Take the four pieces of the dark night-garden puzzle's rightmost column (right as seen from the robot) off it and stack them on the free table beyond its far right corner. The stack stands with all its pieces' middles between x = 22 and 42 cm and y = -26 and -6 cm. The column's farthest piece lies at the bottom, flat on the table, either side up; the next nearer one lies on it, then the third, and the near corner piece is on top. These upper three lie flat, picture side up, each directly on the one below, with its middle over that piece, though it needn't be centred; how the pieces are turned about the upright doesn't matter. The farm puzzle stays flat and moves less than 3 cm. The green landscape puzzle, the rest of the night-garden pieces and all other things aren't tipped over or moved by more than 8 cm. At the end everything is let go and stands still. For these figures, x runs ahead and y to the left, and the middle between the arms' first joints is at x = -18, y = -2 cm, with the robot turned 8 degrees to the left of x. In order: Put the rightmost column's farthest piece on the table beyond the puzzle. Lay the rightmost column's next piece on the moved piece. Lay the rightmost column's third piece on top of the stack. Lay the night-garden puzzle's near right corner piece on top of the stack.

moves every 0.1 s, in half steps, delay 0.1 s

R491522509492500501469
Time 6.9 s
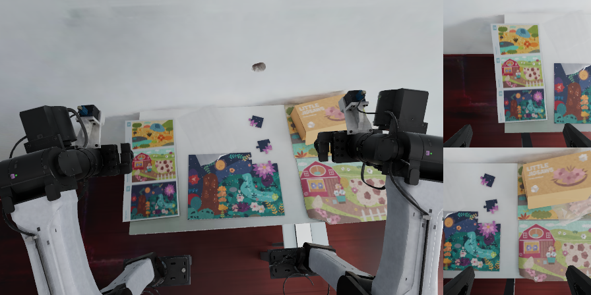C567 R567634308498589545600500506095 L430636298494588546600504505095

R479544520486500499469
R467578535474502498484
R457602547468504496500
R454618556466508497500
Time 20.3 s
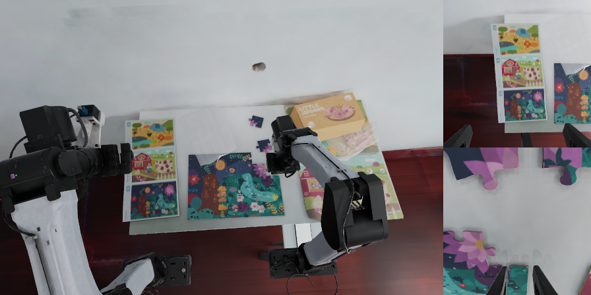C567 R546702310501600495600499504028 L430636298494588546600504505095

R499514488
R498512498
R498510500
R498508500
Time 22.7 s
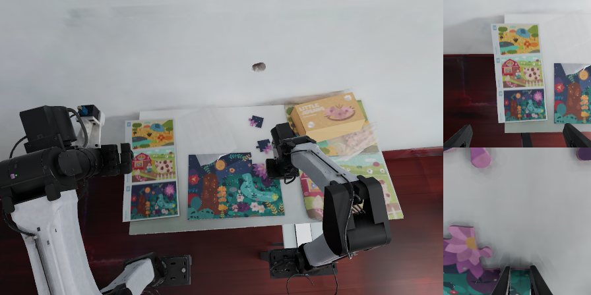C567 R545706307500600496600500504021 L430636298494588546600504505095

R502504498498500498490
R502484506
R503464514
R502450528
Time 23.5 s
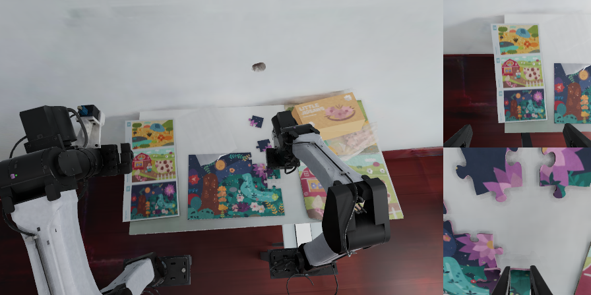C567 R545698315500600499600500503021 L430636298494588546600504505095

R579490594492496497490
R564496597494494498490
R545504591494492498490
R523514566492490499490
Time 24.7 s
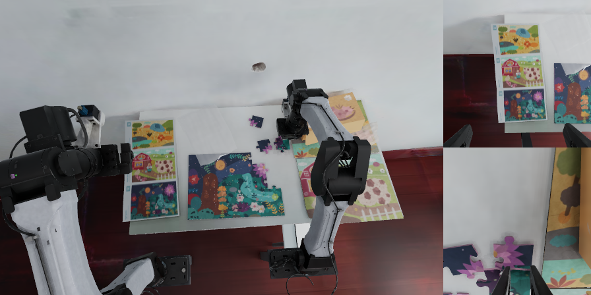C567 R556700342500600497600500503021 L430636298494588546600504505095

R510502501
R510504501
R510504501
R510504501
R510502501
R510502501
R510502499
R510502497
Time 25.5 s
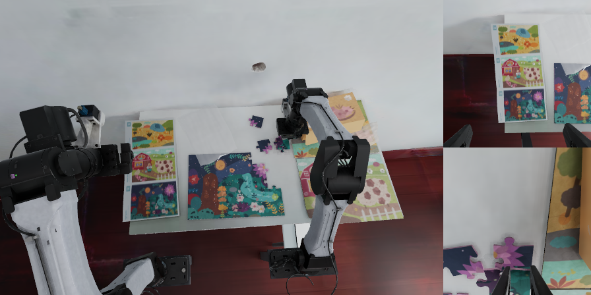C567 R556700342500600496600500504021 L430636298494588546600504505095

R510502499
R510502499
R510508503
R511516509
R511522513498502498490
R511524517
R513520519
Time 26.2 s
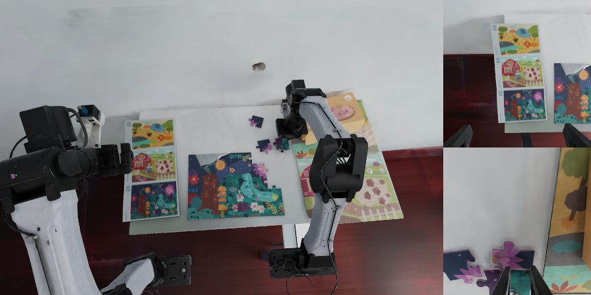C567 R556702343500600495600500504021 L430636298494588546600504505095

R514516521
R513512519502504500490
R513512517
R511508513
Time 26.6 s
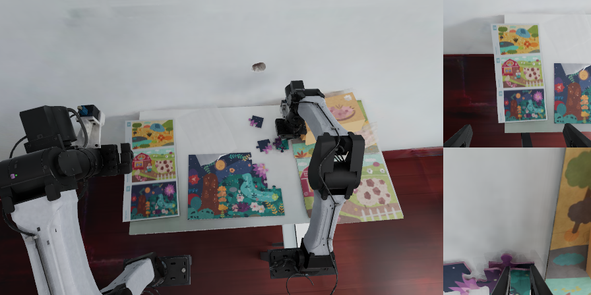C567 R556705344500600494600500504021 L430636298494588546600504505095

R511506511
R509504509502502500514
R509502509502502500508
R509502507
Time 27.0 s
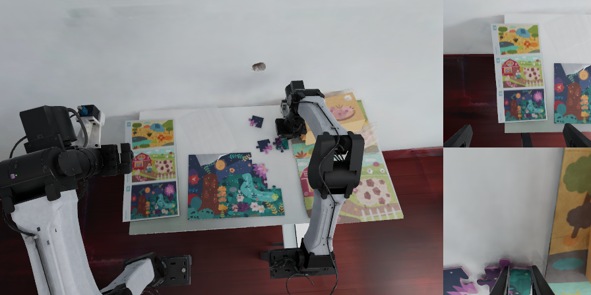C567 R557705345500600495600500503028 L430636298494588546600504505095

R508502505
R508502505
R508502505
R508502505
R509482509
R509460513
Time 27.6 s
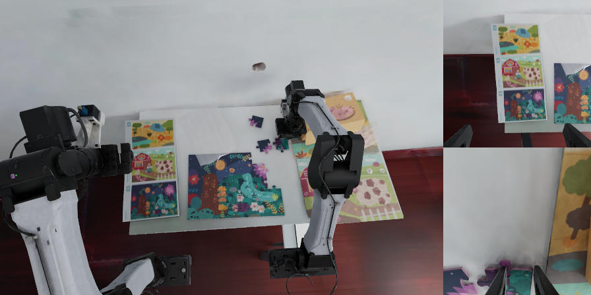C567 R557705345500600495600500503029 L430636298494588546600504505095

R509440509
R510434499
R503448462492502499500
R497458436492502499500
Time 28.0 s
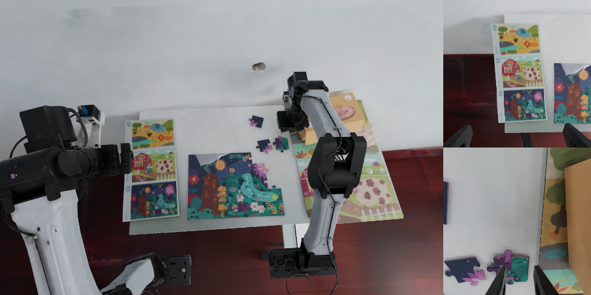C567 R556697348500600498600500503029 L430636298494588546600504505095

R479472403494502498500
R462476391
R444484390
R438494400510500499500
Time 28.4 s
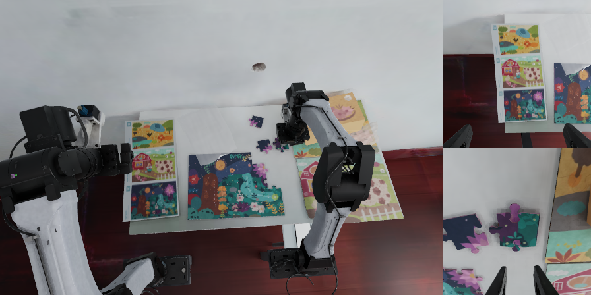C567 R553696331501600490600500503029 L430636298494588546600504505095

R445504408510502499500
R451508413510506501500
R468512424512506501500
R481514433510506501500
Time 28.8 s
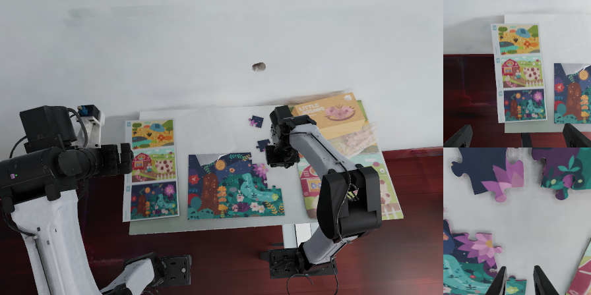C567 R544698312502600490600499506029 L430636298494588546600504505095

R492512450510506501500
R497510464510506501500
R498506478508504501500
R499500488508504501500
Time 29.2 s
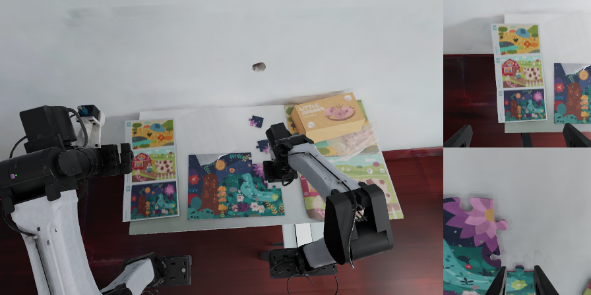C567 R543701302502600492600499505029 L430636298494588546600504505095

R498496500506502502500
R500494502506502502500
R500492502
R500492500
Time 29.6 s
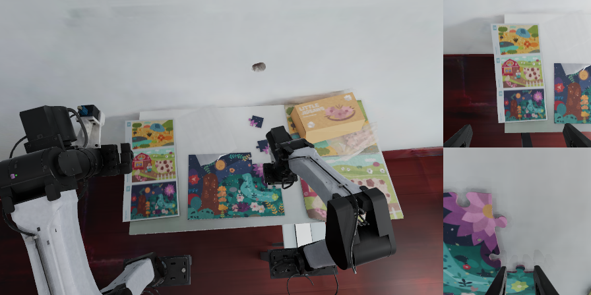C567 R542702302501600494600499504029 L430636298494588546600504505095

R500492498
R500492498
R500492498
R500492498
R500492498
R500494498
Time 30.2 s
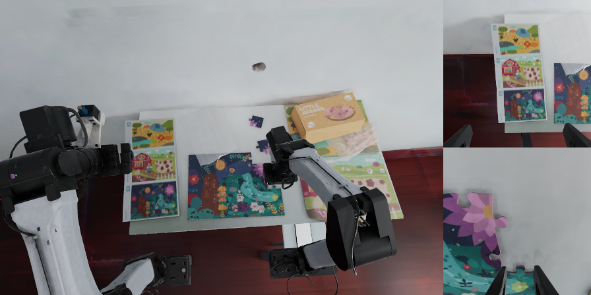C567 R542702302501600495600499504029 L430636298494588546600504505095

hold
hold
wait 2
R501506492
R503512486500498498500
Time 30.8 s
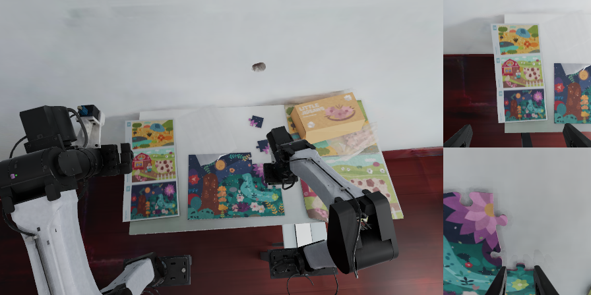C567 R542701301501600495600500503029 L430636298494588546600504505095

R503516486
R502516494
R502514500
R502514502
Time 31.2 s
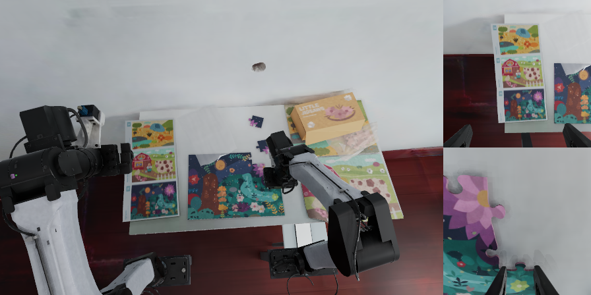C567 R543704298501600494600499504029 L430636298494588546600504505095

R502512502
R502510502
R502508502
R502508502
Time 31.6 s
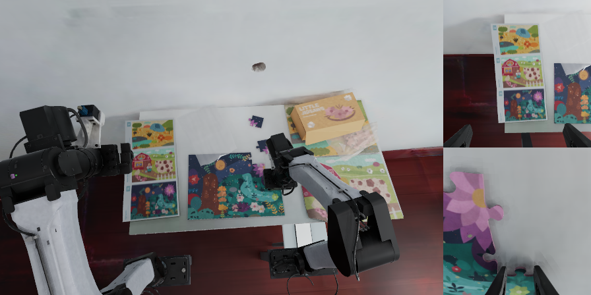C567 R543706298501600495600499504029 L430636298494588546600504505095

R504506502
R504508502
R504508502
R502506502
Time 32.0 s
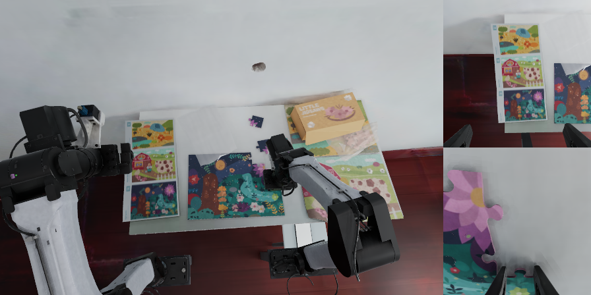C567 R543706298501600495600499504029 L430636298494588546600504505095

R504506502
R504508502
R504506502
R502506502
R504506502
R504506502
R504506502
R502506502
R502506502
R504506502
R504506502
R504506500500500498471
R504506500500500498471
R506506500498500498490
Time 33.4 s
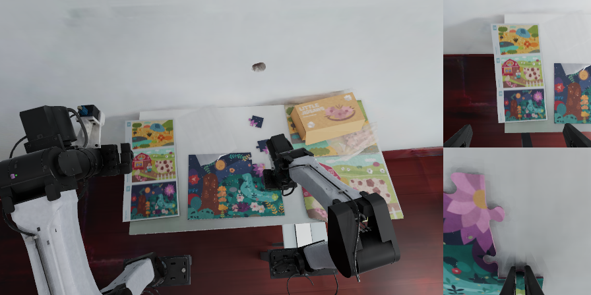C567 R542706298500600496600500504010 L430636298494588546600504505095

R506506498498500498491
R506506498498500498491
R506506498498500498491
R502482502
R498460506
R498444520
R497436536
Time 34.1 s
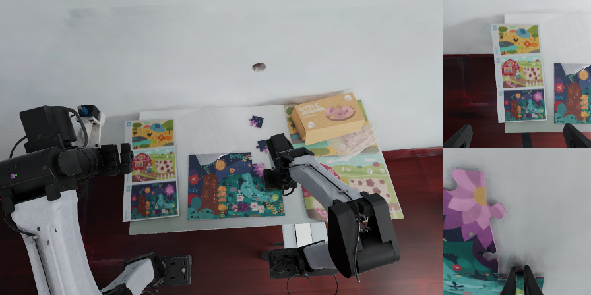C567 R542704298500600495600500504010 L430636298494588546600504505095

R512450555
R527470566
R547488591494500496491
R556494610492498497491
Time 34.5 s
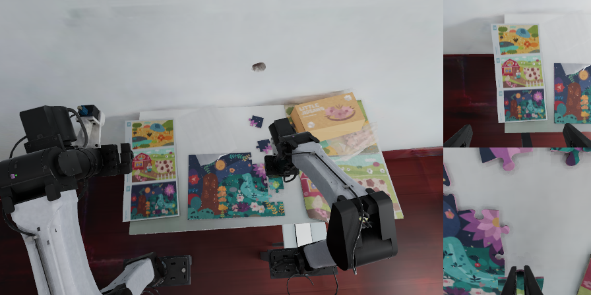C567 R543696309499600498600501502010 L430636298494588546600504505095

R559492622494496496491
R558490624496496498491
R542500605496494498491
R529512590494494498491
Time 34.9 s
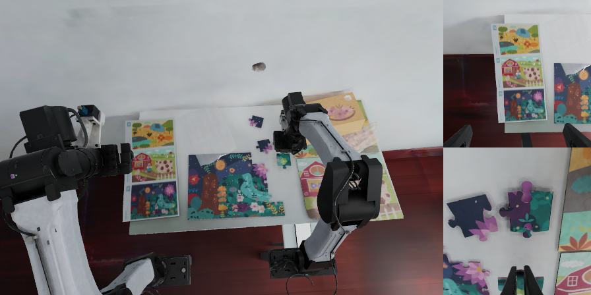C567 R552695331500600499600500500010 L430636298494588546600504505095

R513520565492494499491
R506524552490496499491
R506518532492498499491
R507512519494498498491
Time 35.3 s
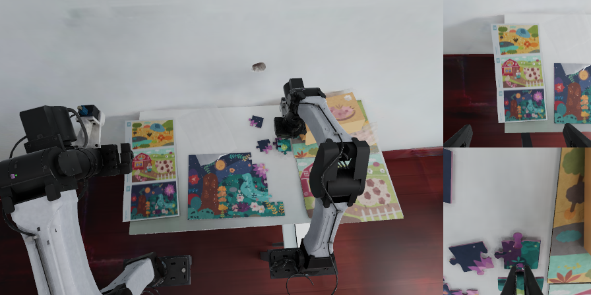C567 R553698343500600498600500501010 L430636298494588546600504505095

R508508505494498498491
R508506503
R508508503
R508508501
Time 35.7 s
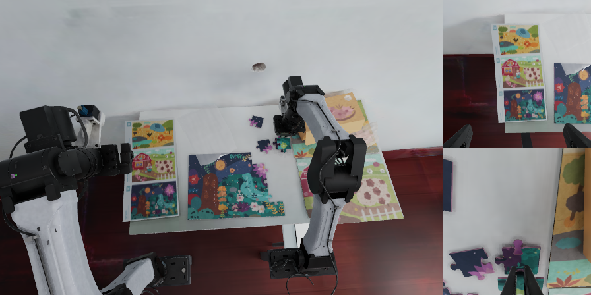C567 R553698344500600497600500501010 L430636298494588546600504505095

R508508501
R508508503
R508508503
R508508503
R508508503
R508508503
R506506502
R506504500
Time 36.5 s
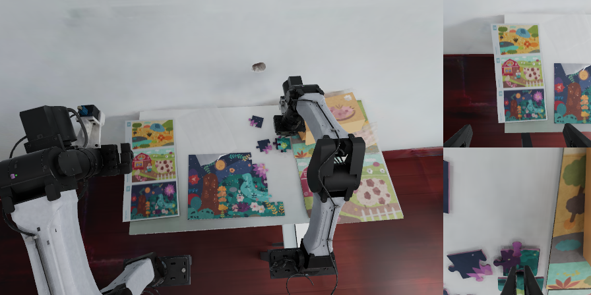C567 R554699345501600496600499502010 L430636298494588546600504505095

hold
hold
hold
R499506508
R499512512
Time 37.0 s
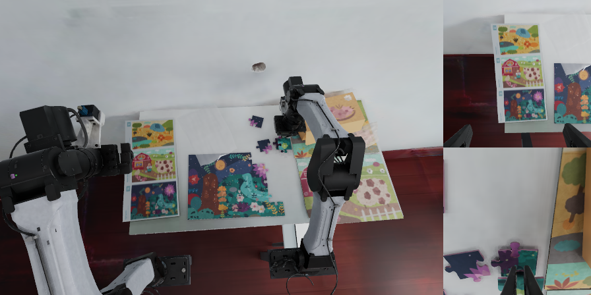C567 R554699344501600495600499502010 L430636298494588546600504505095

R499520516
R497522516
R497520518
R497516518502502500491
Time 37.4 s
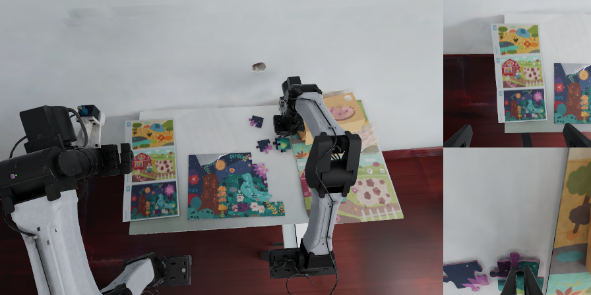C567 R554702346501600494600499502010 L430636298494588546600504505095

R497512516
R497510516
R497506512
R497504510
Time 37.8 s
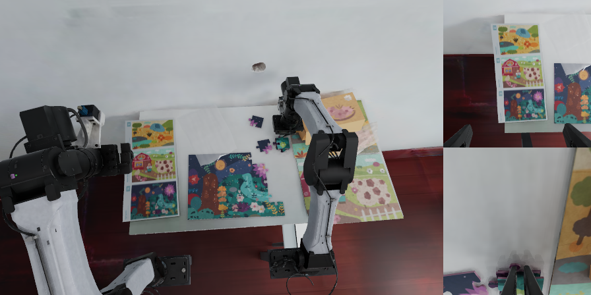C567 R554704348501600493600499502010 L430636298494588546600504505095

R497502508504502502519
R497502508504502502519
R497502508504502502516
R496502506
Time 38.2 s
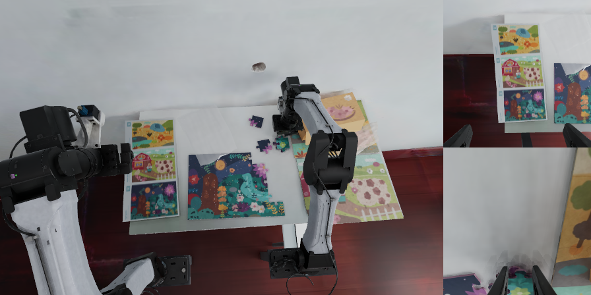C567 R554705348501600494600499502027 L430636298494588546600504505095

R496502504
R498502504
R498502504
R496482506
R499460510
R499440510
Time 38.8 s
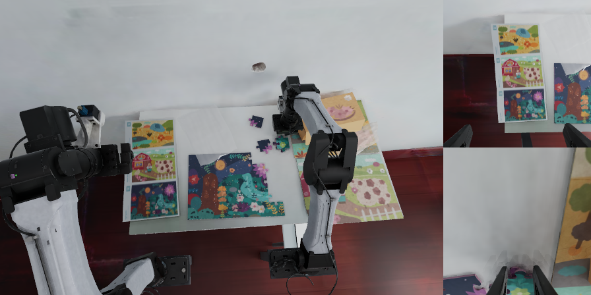C567 R554703349501600495600499502028 L430636298494588546600504505095

R498432500
R495448458494484500538
R492462424492466499538
R483476383494438500520
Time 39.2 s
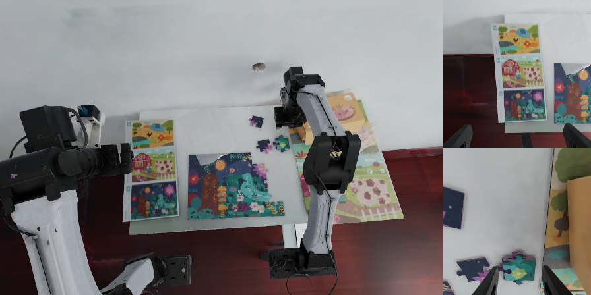C567 R554696349501600496600499505055 L430636298494588546600504505095

R476472369502416502500
R468476370510402503500
R461486379516394505500
R463498378515390507500
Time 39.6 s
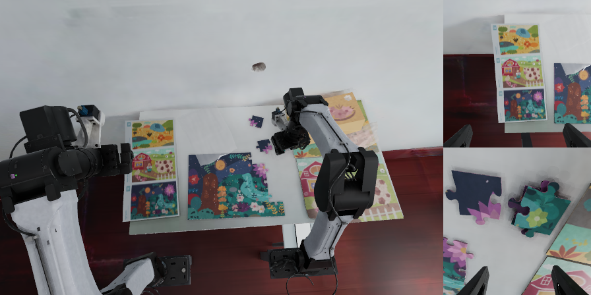C567 R553694324503599489591502541065 L430636298494588546600504505095

R465504376513390507500
R467506382513390507500
R467510384513390507500
R476516398510392505500
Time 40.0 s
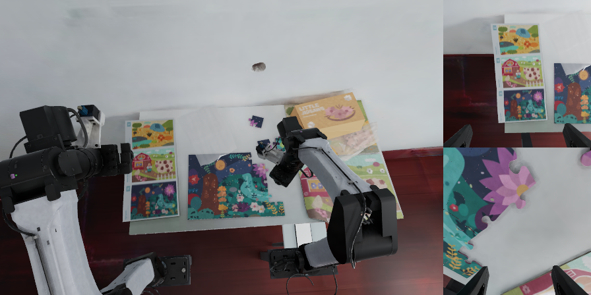C567 R551696301504600493558503582065 L430636298494588546600504505095

R483522409508394505500
R491524431506410506500
R494524442504426504500
R493516462504452504500
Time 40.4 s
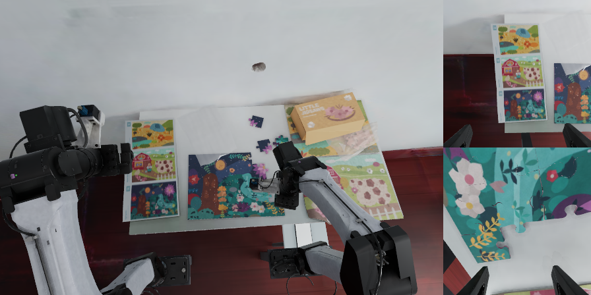C567 R551699286505600497513503599065 L430636298494588546600504505095

R494510474504470504500
R493506486504484504500
R493504488504490504500
R493502490502494504500
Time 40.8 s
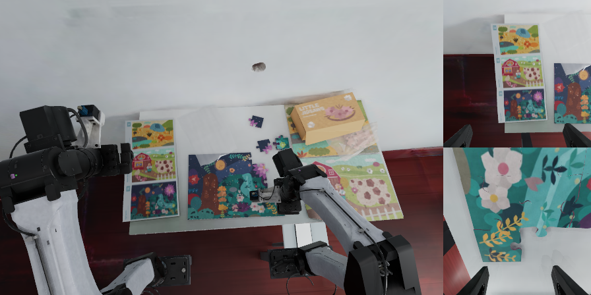C567 R551701284505600498498502600065 L430636298494588546600504505095

R495502490
R495502490
R495502490
R495502490
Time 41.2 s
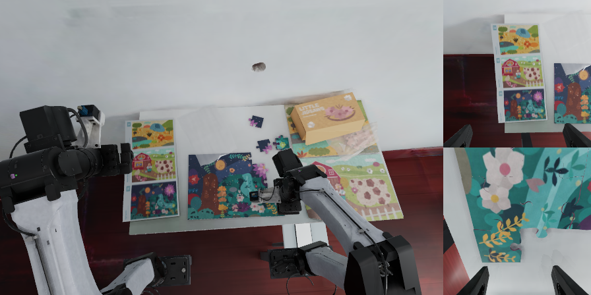C567 R551701284505600499497501600065 L430636298494588546600504505095

R495502488
R495502490
R494500494
R494502494
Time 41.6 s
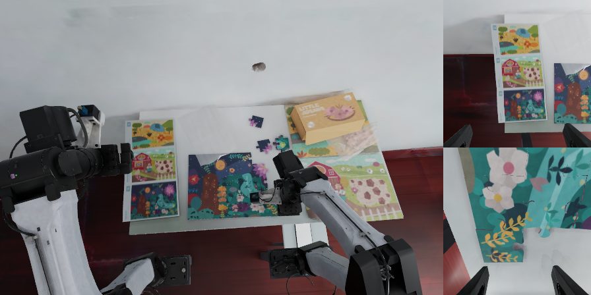C567 R552701283504600500497501600065 L430636298494588546600504505095

R494502494
R494502494
R494502494
R494502494
R494500496
R496500498
R496498498
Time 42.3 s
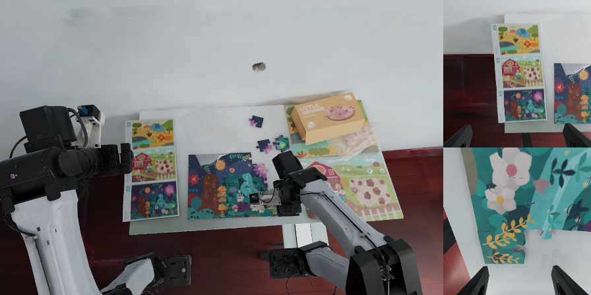C567 R551701283504600500496501600065 L430636298494588546600504505095

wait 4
R497508486
R498518474500498500500
R500524472
R503522482
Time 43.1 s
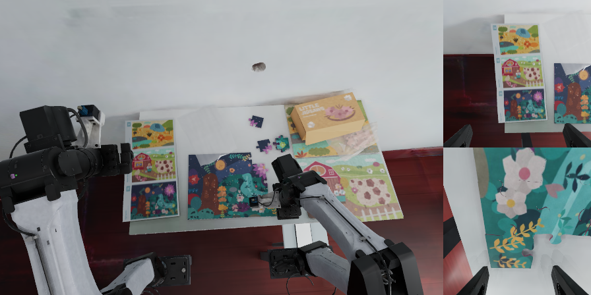C567 R551703280504600499494501600065 L430636298494588546600504505095

R502516496
R502512502
R500508504
R500508502
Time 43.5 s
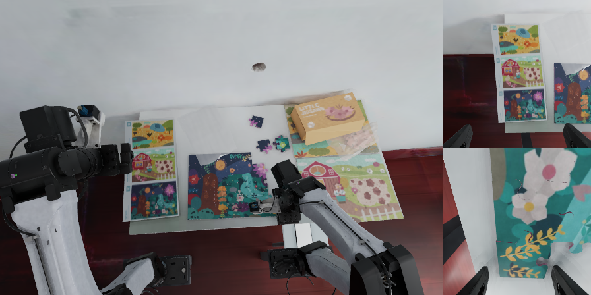C567 R551705277504600499493501600065 L430636298494588546600504505095

R502506502
R502506500
R502506500
R502506500
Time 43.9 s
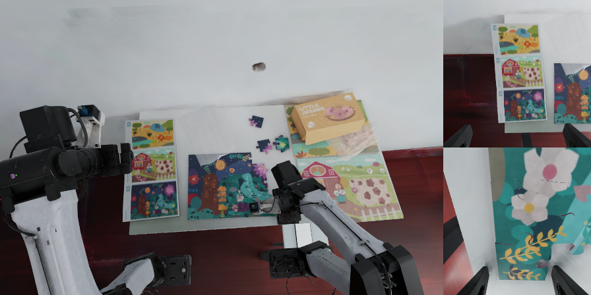C567 R551706277503600500493500600066 L430636298494588546600504505095

R502506500
R502506500
R502506500
R502506500
R502506500
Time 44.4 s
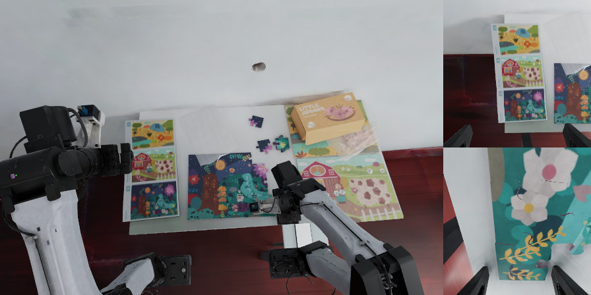C567 R551706277503600500493500600066 L430636298494588546600504505095

R502506500
R502506500
R502506500
R502506500
R502506500
R502506500
R502506500500500500470
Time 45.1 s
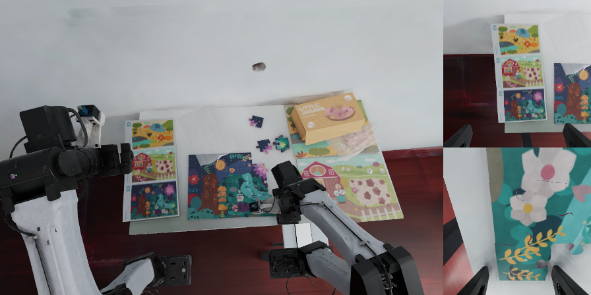C567 R551706277503600500494500600066 L430636298494588546600504505095

R502506500500500500470
R504502498498500498484
R504500496498500498490
R504500498498500498490
